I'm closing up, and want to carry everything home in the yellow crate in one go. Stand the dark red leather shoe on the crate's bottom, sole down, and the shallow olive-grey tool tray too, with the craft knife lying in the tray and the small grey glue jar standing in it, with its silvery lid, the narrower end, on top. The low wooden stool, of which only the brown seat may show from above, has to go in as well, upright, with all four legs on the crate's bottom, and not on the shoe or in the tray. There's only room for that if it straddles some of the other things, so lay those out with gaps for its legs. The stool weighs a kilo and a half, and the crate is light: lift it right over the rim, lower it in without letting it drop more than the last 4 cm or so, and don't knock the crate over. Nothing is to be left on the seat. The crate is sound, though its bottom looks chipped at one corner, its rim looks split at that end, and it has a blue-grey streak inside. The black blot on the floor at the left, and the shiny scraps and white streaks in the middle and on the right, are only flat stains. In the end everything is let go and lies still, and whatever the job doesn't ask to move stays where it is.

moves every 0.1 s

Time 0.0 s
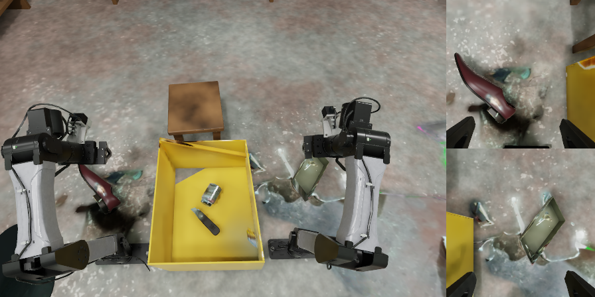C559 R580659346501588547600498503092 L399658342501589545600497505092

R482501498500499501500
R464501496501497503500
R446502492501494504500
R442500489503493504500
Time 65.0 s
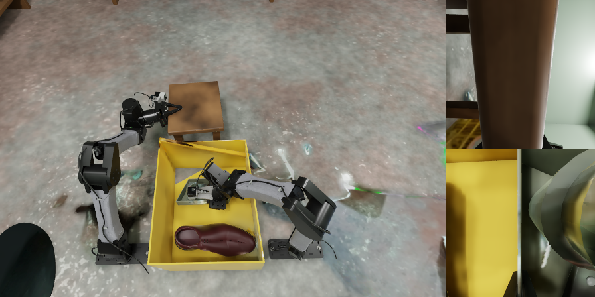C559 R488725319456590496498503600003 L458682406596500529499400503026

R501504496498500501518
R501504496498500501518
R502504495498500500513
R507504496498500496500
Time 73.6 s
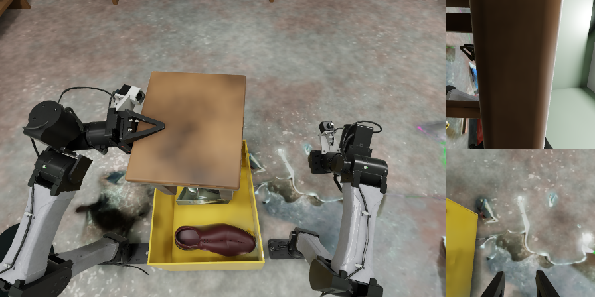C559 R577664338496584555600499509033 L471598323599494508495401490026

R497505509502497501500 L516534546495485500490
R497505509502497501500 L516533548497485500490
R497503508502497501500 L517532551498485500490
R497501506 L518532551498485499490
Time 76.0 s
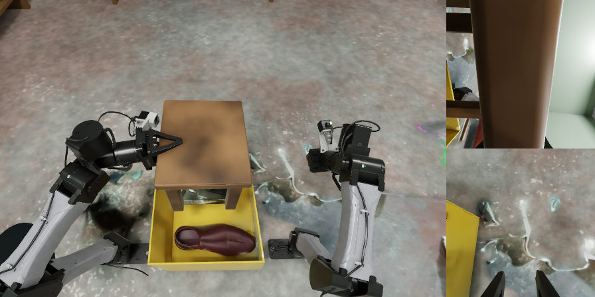C559 R576665341494582557599499511033 L475621328597506523504400508026

L500468489516505492490
L500467487516506492490
L500468487516506492490
L500468488515505492490
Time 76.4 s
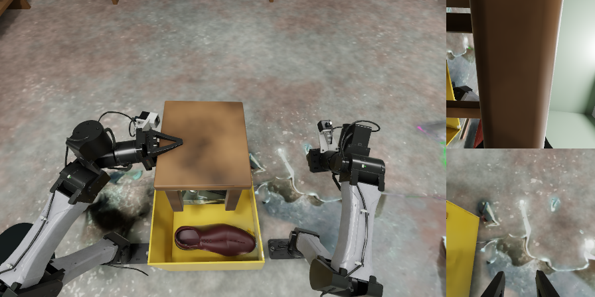C559 R576665341494582557599499511033 L476621328597506522504400508026

L499468491515503492490
L499468494515501492490
L498468496515500492490
L498468497515499492490
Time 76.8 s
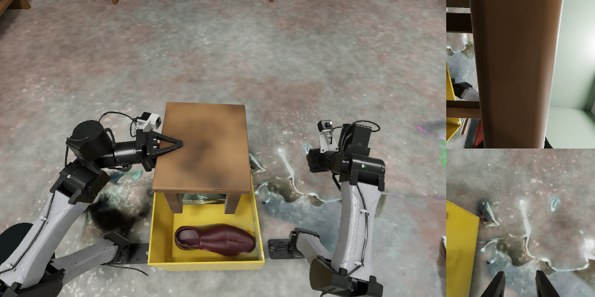C559 R576665341494582557599499511033 L476621326598506518504400508026

L498468497515499492490
L501479501518499492490
L505489504521498492490
L508499506522498492490
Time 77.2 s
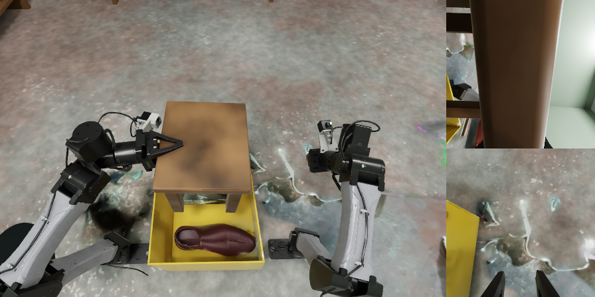C559 R576665340494582557599499511033 L476620326598504518503400506026

L510511509520498493490
L510517512518497494490
L510519514517495494490
L509516513518495494490
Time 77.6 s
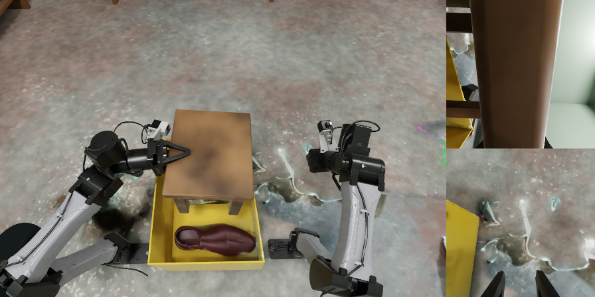C559 R576665340494582556599500511033 L480631327599504515504400503026

L508512512519495493490
L506508510520495492490
L505505509520496492490
L504504507520496491490
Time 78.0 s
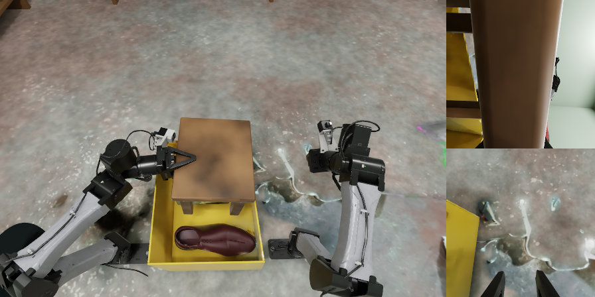C559 R576665340494582556599500511033 L482644328598506518506400503026

L502503506520497491490
L502503505519497491490
L501503505519497491490
L501504505519497491490
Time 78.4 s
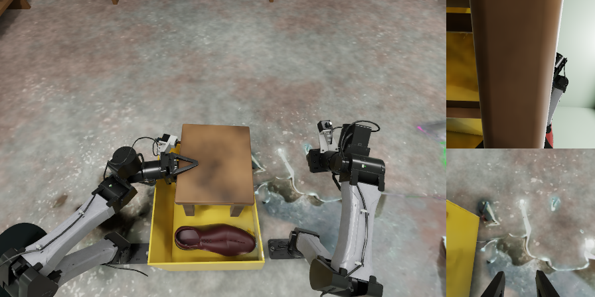C559 R576665340494582556599500511033 L482653329598506518505400502026

L501505505518497491490
L501505505517497492490
L502506506516497493490
L502502506516498493490
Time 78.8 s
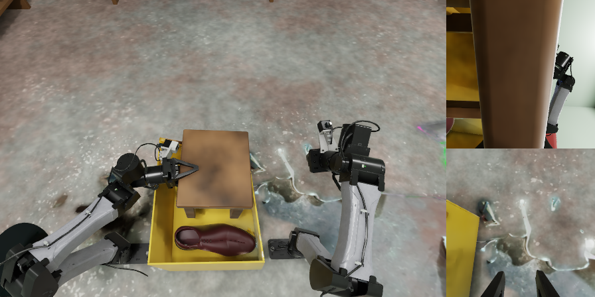C559 R576665340494582556599500511033 L482660328598505518505400502026

L502500507516497492490
L502499506516497493490
L502500506515497493490
L501495505515497493490
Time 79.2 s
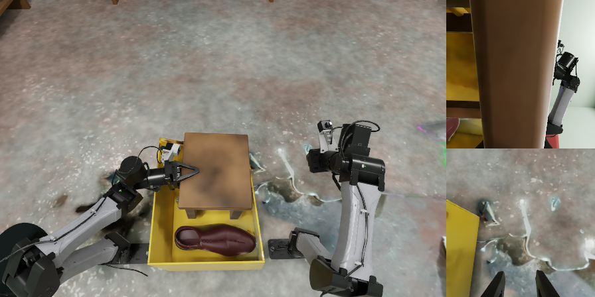C559 R576665340494582556599500511033 L482664328598505518505400502026

L501491505515497493490
L501487505515497493490
L501485505515497493490
L501488505514498494490
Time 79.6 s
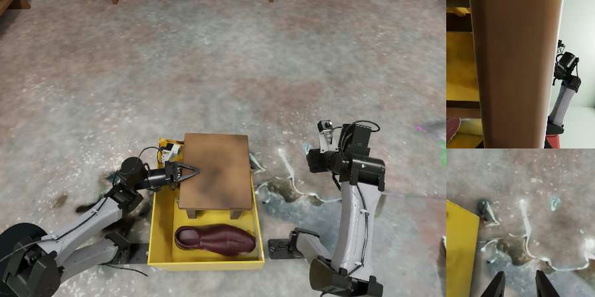C559 R576665340494582556599500511033 L482665329598505518505400501026

L501490505513497495490
L501497504509498496490
L501503504507498498490
L500508503504498499490
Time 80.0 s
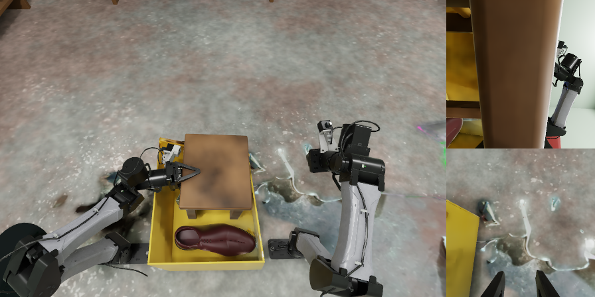C559 R576665340494582556599500511033 L482667329598507519506400502026

L500512503502499501490
L498513502501499501514
L497512501502500501500
L494508502504500499522
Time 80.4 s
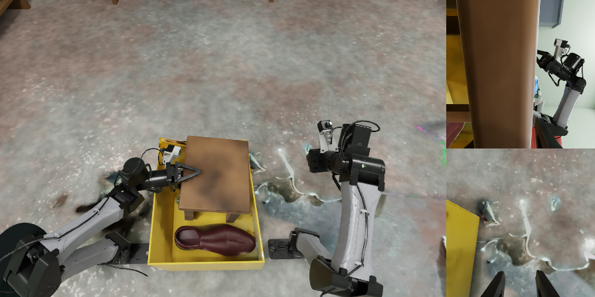C559 R576665340494582556599500511033 L482668329598507518507400502041

L491515502500499501510
L491518501498499502505
L489521502497499503520
L487521502497498503519
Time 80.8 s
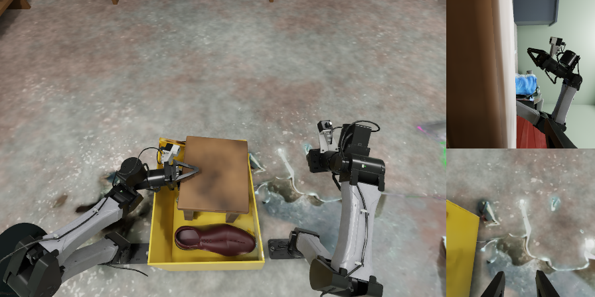C559 R576665340494582556599500511033 L481666329598504517505400498064

L488524502496498503510
L488528503495497504520
L487527503495497504520
L489530504494497505510
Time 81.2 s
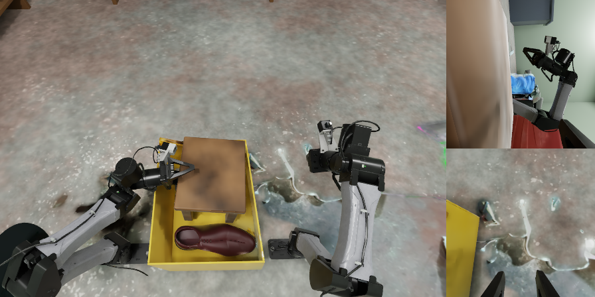C559 R576665340494582556599500511033 L479664328598502517503400496090

L493533504492497505500
L494533504492497505500
L494533504493496505500
L494533504493496505500
L494533504492497505500
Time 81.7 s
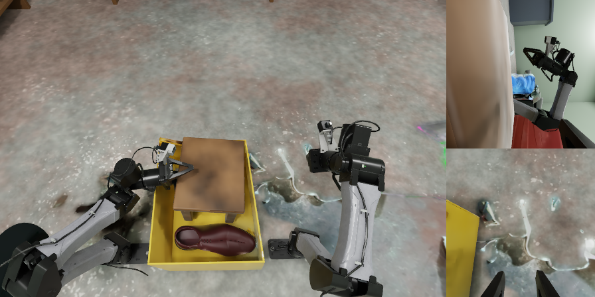C559 R576665340494582556599500511033 L478664328598502518503400495090

L496531504492497505500
L498529504492498505500
L500526502492499505500
L501522502492500504500
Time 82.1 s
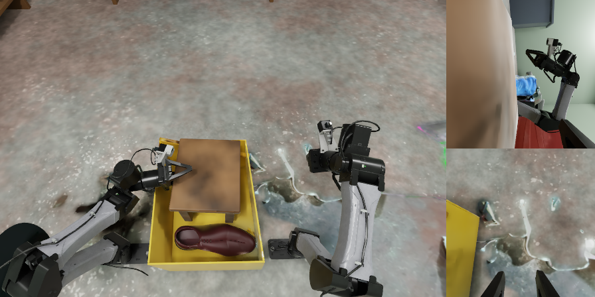C559 R576665340494582556599500511033 L476667329598502519503400495090

L502520502492500504500
L502520501492500504500
L501519501491500504500
L500518501491499504500
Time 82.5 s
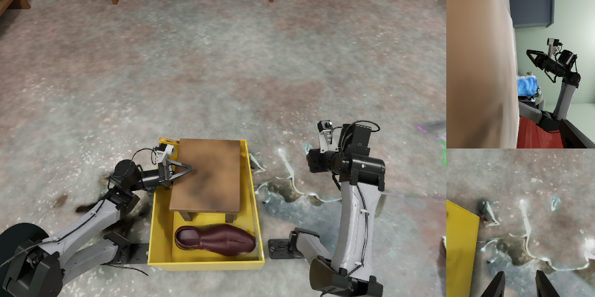C559 R576665340494582556599500511033 L477667329598503519504400494090

L500517501491499504500
L500515500492499503500
L500512500494500503500
L500507499496500502500
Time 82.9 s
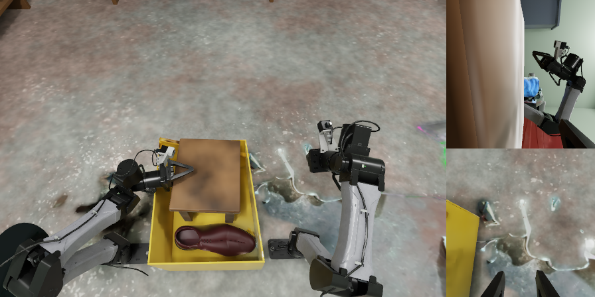C559 R576665340494582556599500511033 L476671330598506520507400499090

L500503499
hold
L500497499
L500496499
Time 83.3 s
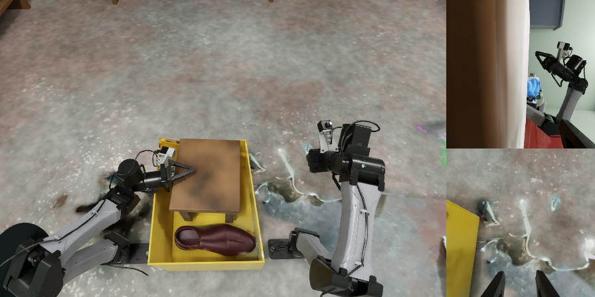C559 R576665340494582556599500511033 L476672329598508520508400502090

L500496499
L500496499
L500496499
L500496499
L500496499
L499503499500500504500
L498509499499500510500
L498508499499500512500
L498502500500500512500
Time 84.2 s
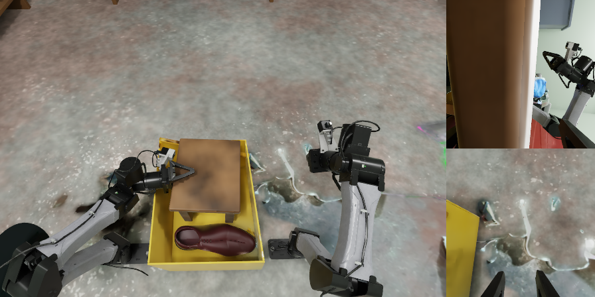C559 R576665340494582556599500511033 L476674329597516520516401504090

L498500500501500512500
L499501500501500512500
L499503499501500512500
L499504499501500512500
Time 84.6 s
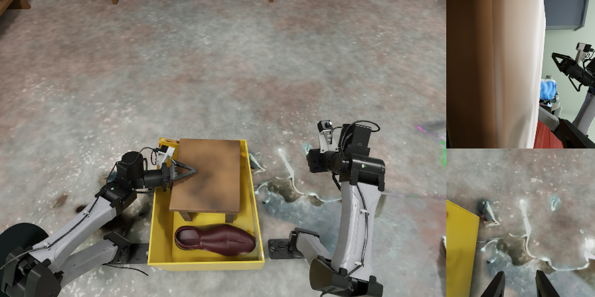C559 R576665340494582556599500511033 L475674330594526521526404503090

L498504499500500512500
L498503499501500512500
L498503500501501513500
L498505500500501513500
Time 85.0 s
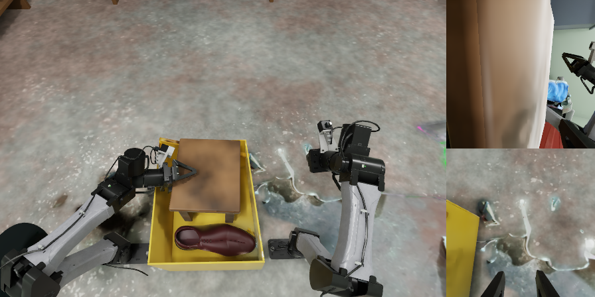C559 R576665340494582556599500511033 L475674329591536521537407501090

L498506500499501513500
L498508500499500513500
L497508499498501513500
L496507499498501513500
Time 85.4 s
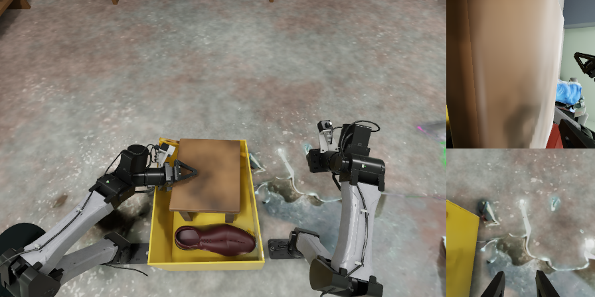C559 R576665340494582556599499511033 L474674329586546521547412501090

L494505500499501513500
L494504499499501513500
L492504498498501514500
L491503496497502514500
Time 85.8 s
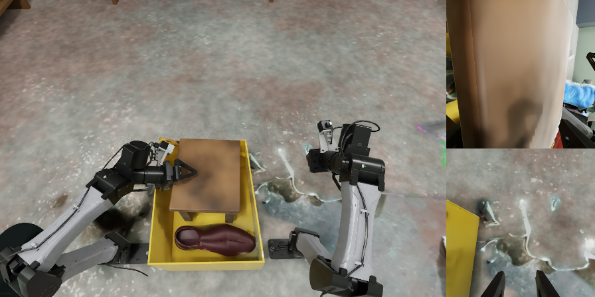C559 R576665340494582556599499511033 L472673329580555522557418500090

L489499496498502513500
L488496496498503512500
L485492496499503509500
L482490498499503506500
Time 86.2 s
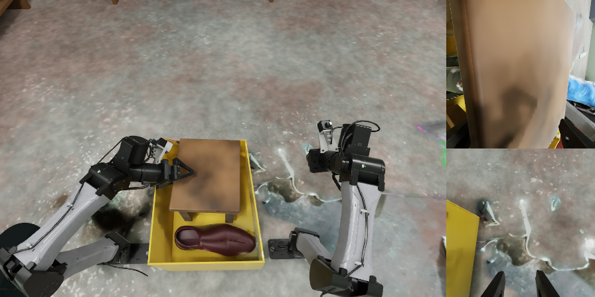C559 R576665340494582556599499511033 L470670328576562520564423497090

L477494498498502504500
L475497498497502503500
L475498494495502501500
L476496491494502499500
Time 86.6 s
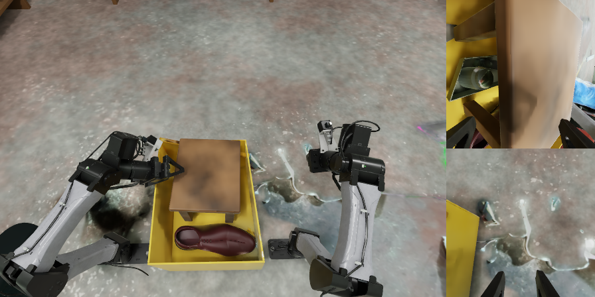C559 R576665340494582556599499511033 L461669330572566522568427499090

L482482490495503497500
L487468489496504496500
L492458489497506494500
L492459488496507493500
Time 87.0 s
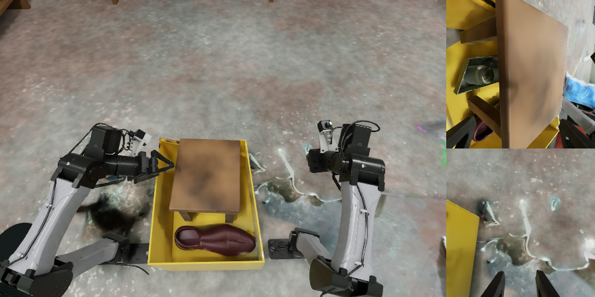C559 R576665340494582556599499511033 L455659330573564523566425497090

L487466487494506493500
L484469486493506492500
L480468494495503491500
L479467501496501491500
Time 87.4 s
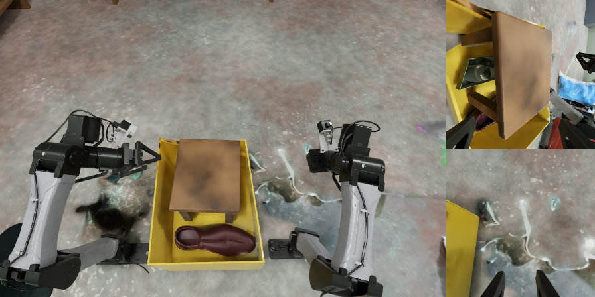C559 R576665340494582556599499511033 L448648331575561524564423497090

L488478499496501492500
L498488495495503493500
L504496490494504493500
L504496493495503494500
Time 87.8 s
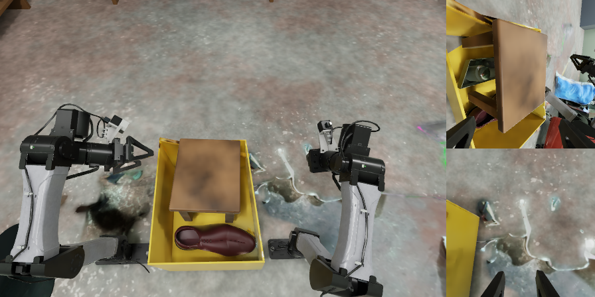C559 R576665340494582556599499511033 L445644331576560524562422497090

L504496496496502494500
L503496498497501495500
L503496499497501495500
L502497500498501497500
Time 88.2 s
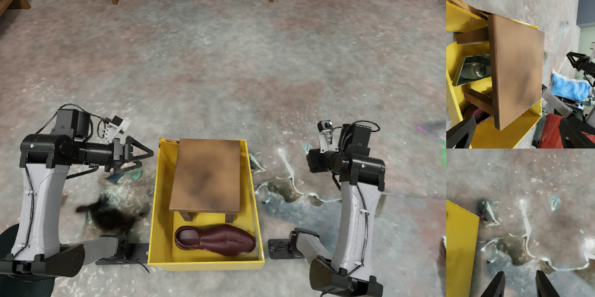C559 R576665340494582556599499511033 L446644330578558522560420499090

L501498500
hold
hold
hold
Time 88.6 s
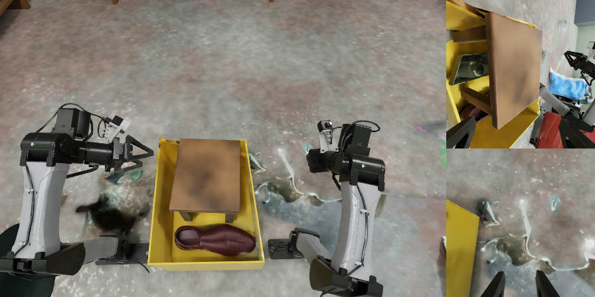C559 R576665340494582556599499511033 L446643330580557520558419499090

hold
hold
hold
hold
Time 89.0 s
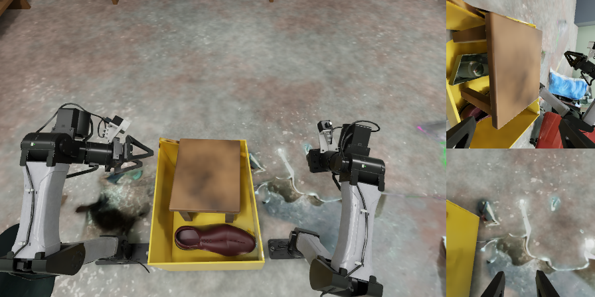C559 R576665340494582556599499511033 L446643330580557520558419499090

hold
hold
hold
hold
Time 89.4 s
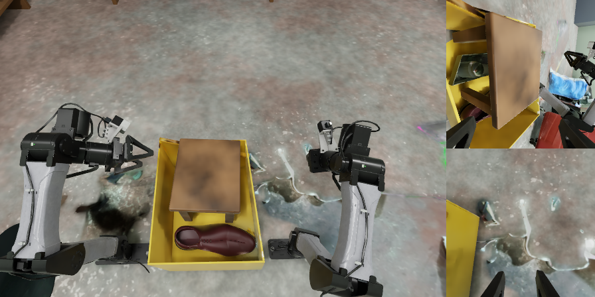C559 R576665340494582556599499511033 L446643330580557520558419499090

hold
hold
hold
hold
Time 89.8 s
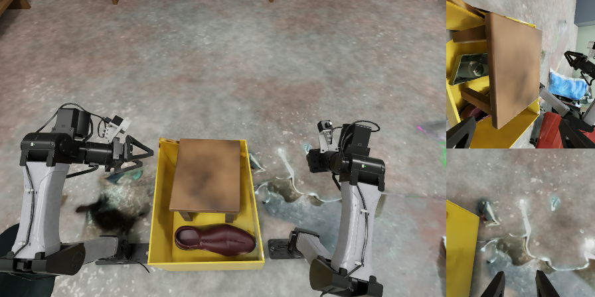C559 R576665340494582556599499511033 L446643330580557520558419499090

done
